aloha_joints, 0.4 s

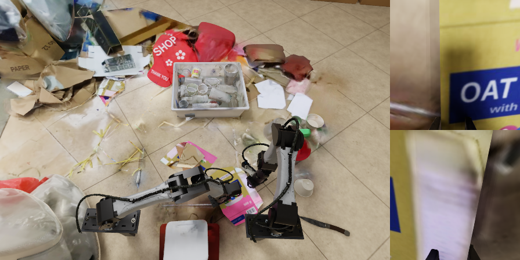R joints -8 162 61 3 -10 -40, 253 -315 29, -11 19 -98, 52 -83 -22, 26. L joints -71 174 112 -21 -4 -98, 167 -135 32, 10 -8 -99, 45 -89 12, 22. Camera -140 -12 1217, 53 1 -85, 3 -100 0
[-1.240, 3.043, 1.954, -0.367, -0.070, -1.702, 0.24, -0.133, 2.831, 1.068, 0.053, -0.176, -0.697, 0.28]

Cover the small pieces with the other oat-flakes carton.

[-1.155, 2.899, 1.757, -0.163, -0.054, -1.586, 0.24, -0.037, 2.805, 1.145, -0.049, -0.285, -0.572, 0.28]
